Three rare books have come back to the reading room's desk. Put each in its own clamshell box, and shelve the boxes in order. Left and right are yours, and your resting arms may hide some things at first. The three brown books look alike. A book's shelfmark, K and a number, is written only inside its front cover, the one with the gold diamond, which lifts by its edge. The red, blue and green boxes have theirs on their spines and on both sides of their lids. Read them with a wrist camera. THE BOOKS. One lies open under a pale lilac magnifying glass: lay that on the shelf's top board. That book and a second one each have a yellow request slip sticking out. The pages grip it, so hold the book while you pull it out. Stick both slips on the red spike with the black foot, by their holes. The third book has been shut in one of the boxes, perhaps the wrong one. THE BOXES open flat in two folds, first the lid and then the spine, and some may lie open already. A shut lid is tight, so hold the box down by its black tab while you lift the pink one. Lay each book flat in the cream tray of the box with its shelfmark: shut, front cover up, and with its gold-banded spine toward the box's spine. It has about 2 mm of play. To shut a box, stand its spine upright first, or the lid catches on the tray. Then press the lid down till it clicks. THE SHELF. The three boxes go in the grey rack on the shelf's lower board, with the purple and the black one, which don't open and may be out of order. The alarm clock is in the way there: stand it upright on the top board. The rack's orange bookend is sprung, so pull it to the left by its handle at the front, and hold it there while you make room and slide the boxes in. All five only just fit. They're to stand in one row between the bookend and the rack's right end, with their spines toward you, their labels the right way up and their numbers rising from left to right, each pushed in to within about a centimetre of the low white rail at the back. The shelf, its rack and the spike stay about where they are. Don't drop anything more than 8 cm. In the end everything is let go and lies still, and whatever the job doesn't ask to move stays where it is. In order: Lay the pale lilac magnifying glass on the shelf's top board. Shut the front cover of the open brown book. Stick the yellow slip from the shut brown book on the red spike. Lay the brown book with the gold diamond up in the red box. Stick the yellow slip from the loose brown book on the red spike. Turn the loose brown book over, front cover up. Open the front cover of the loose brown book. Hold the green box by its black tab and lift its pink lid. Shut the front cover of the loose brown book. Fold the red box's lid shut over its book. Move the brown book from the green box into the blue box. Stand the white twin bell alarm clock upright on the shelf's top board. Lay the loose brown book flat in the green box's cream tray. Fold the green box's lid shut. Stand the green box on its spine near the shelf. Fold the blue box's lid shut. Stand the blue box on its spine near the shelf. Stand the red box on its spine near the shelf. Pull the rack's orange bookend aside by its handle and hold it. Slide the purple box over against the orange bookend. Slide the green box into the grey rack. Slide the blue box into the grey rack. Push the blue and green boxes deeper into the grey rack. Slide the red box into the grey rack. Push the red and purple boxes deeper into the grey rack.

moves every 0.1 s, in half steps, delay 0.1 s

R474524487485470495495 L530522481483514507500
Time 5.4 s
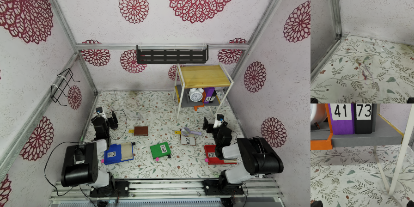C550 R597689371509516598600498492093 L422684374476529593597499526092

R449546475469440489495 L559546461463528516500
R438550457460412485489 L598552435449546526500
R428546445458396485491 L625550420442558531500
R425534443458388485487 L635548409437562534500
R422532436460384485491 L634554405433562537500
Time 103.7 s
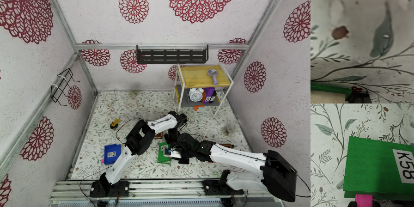C550 R529702315448584516501482598019 L531714335508594466598500522000

R491488505 L493510503
R493490505 L493510503
R493492505 L493510503
R493492505 L491510503
R493492505 L491510505
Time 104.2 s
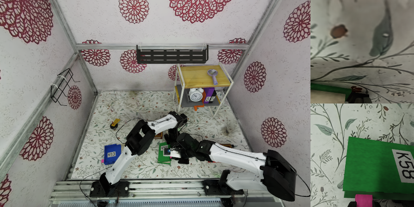C550 R529702315449584516502483598019 L531714335508594466598500522000

R493492505 L497496508507502507500
R493494505 L500480512509500510500
R495494505 L509464530519500507500
L517448543526498502500
R504506501 L517436558537498498500
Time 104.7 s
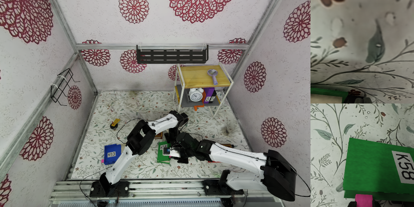C550 R528700315447583517502481598019 L532712339505596473598501521000

R504506501 L511430567545498497500
R506506499 L485426579547498496500
R506506499 L470412590550498490500
R507508497 L454404594547498488500
R505506497 L441406599544498489500
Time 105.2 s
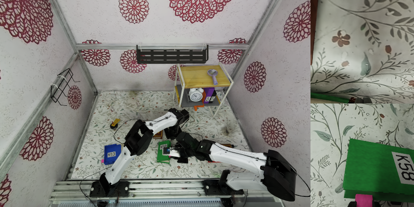C550 R528700316447583517502481598019 L527707349502600495598499521000

R505508497 L446422582536498490500
R507508497 L458438556526498492500
R507506497 L482448532518502491500
R505506497 L501452520514502490500
R503502496 L510454514512504490500
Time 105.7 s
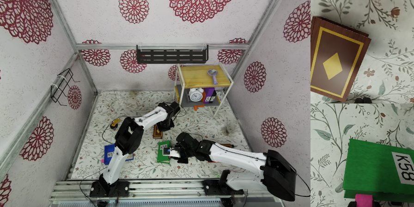C550 R528701316447583517501481598019 L518702358502600505597497523000

R502502498 L510454512512502490500
R504502499 L508454512512502490500
L508454512512502490500
R502502498 L509458510510500491500
L505472507507500495500
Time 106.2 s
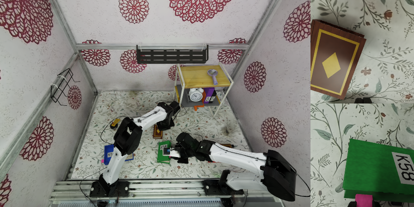C550 R528701315447583517501481598019 L519698359506599509597493522000

L503490505
L503498505
L504498503
L504498503
hold
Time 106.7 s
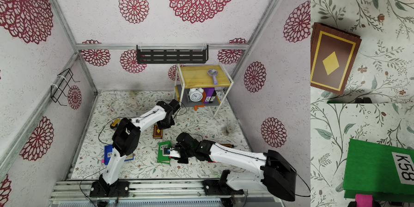C550 R528701315447583517501481598019 L519696359506599511597491522000

hold
L500504500
L498506500
L498506498
L498508498
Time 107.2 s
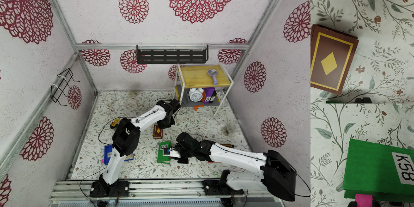C550 R528701315447583517501481598019 L519696360507599512597491522000

L496508497
L498508498
L498508498
L498506498
L498506498
L498506498
L498506500
L500506500
L500504500
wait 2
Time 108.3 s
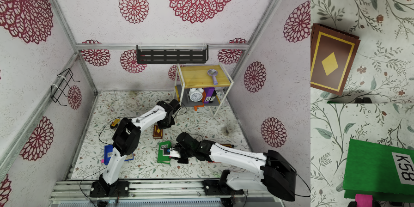C550 R528701315447583517501481598019 L519697359506599511597492522000

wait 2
R498506498502500500490
R496510497
R498510498502502500521
R499510496500500500521
R500510498500502500515
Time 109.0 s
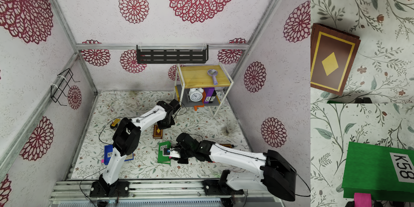C550 R528701315446583517501480598038 L519697359506599511597492522000

R505512497
R505512495
R507512495
R502508500500502498500
R497504504502504500500
R509504506508510514500
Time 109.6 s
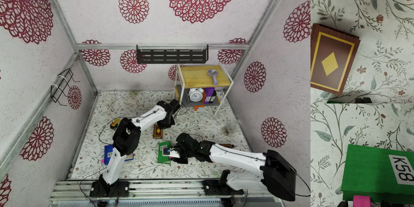C550 R527701315446582518502480598038 L519697359506599511597492522000

R519506505516516527500
R527510511518512536500
R514502527521508542500
R498502548517502541500
R489508553514496537500
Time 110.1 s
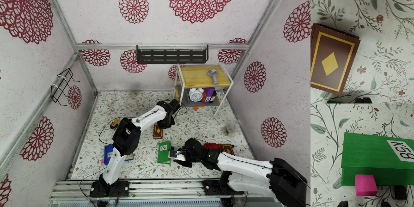C550 R534707316435571528514475596038 L519697359506599511597492522000

R480510547508494524486
R476510536504494513486
R476498520505494509492
R480488513507494507500
R482480511507496507500
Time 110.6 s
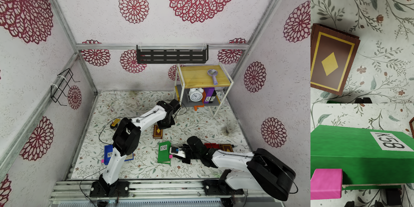C550 R533712322432568528516477596025 L519697359506599511597492522000

R486482510507496507500
R488486510505498505500
R488488508503496505500
R491490505
R493494503
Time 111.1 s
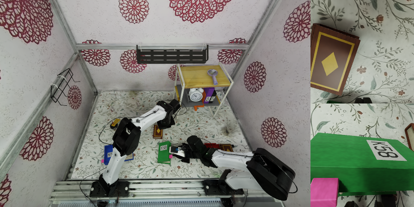C550 R532710323430565528515475596025 L519697359506599511597492522000

hold
hold
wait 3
R485500506498500498500
R470500511497500495500
R457490513496504487500
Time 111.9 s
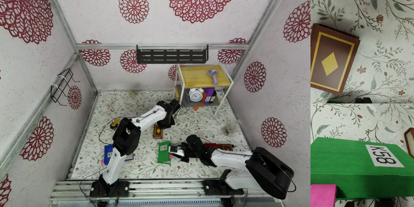C550 R530710324429565527514475596025 L519697359506599511597492522000

R456486507493508479500
R455480503493512468500
R459488503491516460500
R457502503491516460500
R455514503492516462500
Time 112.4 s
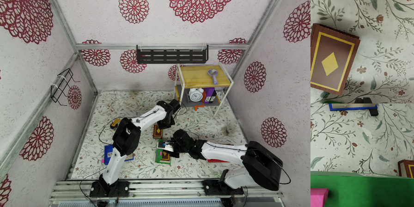C550 R515701327434570527511473596025 L519697359506599511597492522000

R457530501492516466500
R455534503493514468500
R455538504496514475500
R455540504498512477500
R463542502499510482500
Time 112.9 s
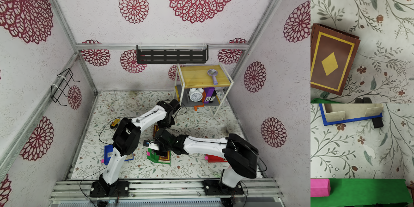C550 R499704328447580527510474596025 L519697359506599511597492522000

R471540501498508486500
R492532499498506488500
R507524495498504488500
R540504491499506484500
R565490489497506479500
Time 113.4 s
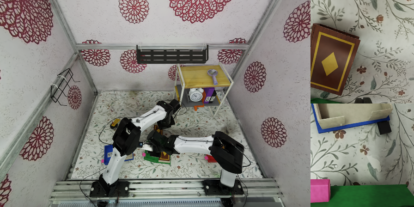C550 R495709328451583526509475596025 L519697359506599511597492522000

R587476488497514481500
R601460491497520483500
R631474492492544486500
R657496494486566489500
R684518489480584488500
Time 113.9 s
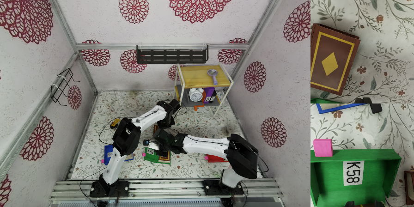C550 R510701327458586530522478595025 L519697359506599511597492522000

R695522488475592490500
R693518488475596492500
R693518486475596492500
R692522480475594492505
R691524474473592489505
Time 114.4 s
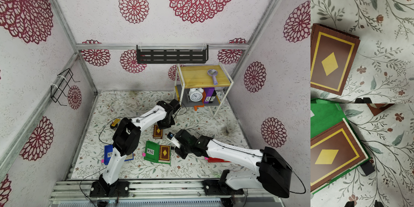C550 R540702326475590535566489575026 L519697359506599511597492522000

R689524471473588491505
R686524469471586491500
R672526468473578491500
R654526463473570493500
R619524465477554494500
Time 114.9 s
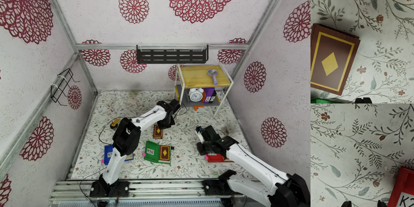C550 R577702327497594534598496520031 L519697359506599511597492522000

R592520469480542497500
R550518470485520495500
R523518471489508496500
R509516473489500496500
R507516473490500496500
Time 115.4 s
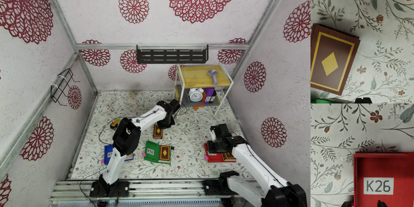C550 R588703327502595530600497501031 L519697359506599511597492522000

R506516475490500496500
R508516475491500494500
R508512477490500496500
R505508485494500497500
R503502492
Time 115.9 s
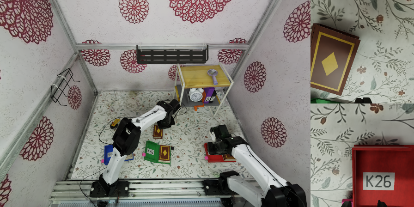C550 R588704324503597525600497501031 L519697359506599511597492522000

R503502496
hold
hold
hold
hold
R485512514504502499500 L487516506503518505490
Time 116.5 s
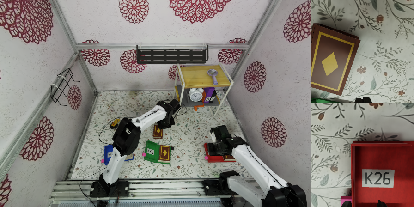C550 R589705323503597525600497501031 L519697359506599511597492522000

R471526528508506501500 L474530512506536511500
R471540528508504501500 L458548511508546515500
R481544527508506503500 L447552511507548519500
R492542521508506503500 L460542511506536513500
R495538517508506503500 L478530512507526505500
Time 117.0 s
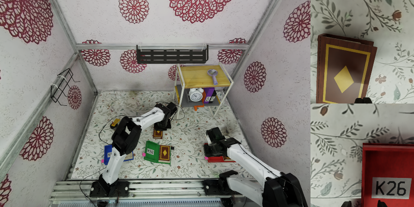C550 R585712324504597524600495503031 L513705360500600509600500504000

R496524513506504501500 L492526511508514501500
R498514510502504500500 L497528506506508499500
R498502512 L497528506504504499500
R498500510 L495532503
R499498508504504503469 L494524501502502502500
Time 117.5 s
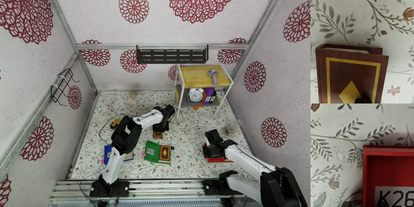C550 R585716324504597524600495503031 L511710360500599511600501496000

R499498508504504503469 L492520499
R495500503499500504489 L489516494497502504500
R490502496497496506500 L485518491497502506500
R489484492496492526500 L484494489495502507500
R488468490495488544500 L480468486495502507500
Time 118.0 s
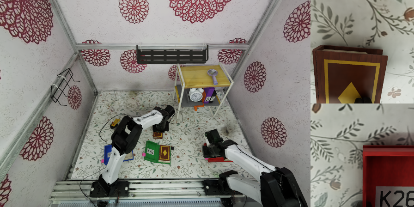C550 R585716324502597524600497503003 L511711360500599511600501496000

R491450490496488560498 L486442487497500506514
R487438492499484567498 L491418490502498502510
R487432496502484571498 L507418459507500497540
R489430496506482572498 L519428422511502496536
R494432497506484572498 L527466379509504497540
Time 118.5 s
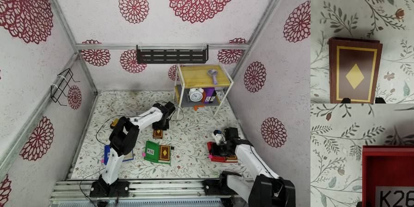C550 R590708324469592524595532499003 L511699357500599513600500496045

R498432500508484572498 L533502353506506499534
R504434501510488573498 L525540366504504499529
R510436502510492573498 L519558390504502499514
R515448505508496562498 L513552423504500499500
R519458507505500552498 L507540444504500499500
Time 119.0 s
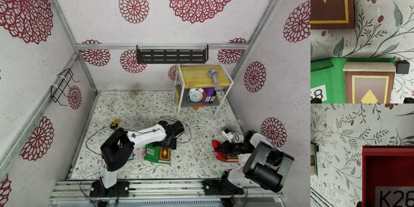C550 R596702324437575523576564499003 L515703330499599512599503486084

R507466505506500534498 L505518472507500497500
R499470504507502521498 L502506490507498497500
R491472505506502513498 L500498502507496497500
R491474505504502513498
R491474507502504514498 L496500499
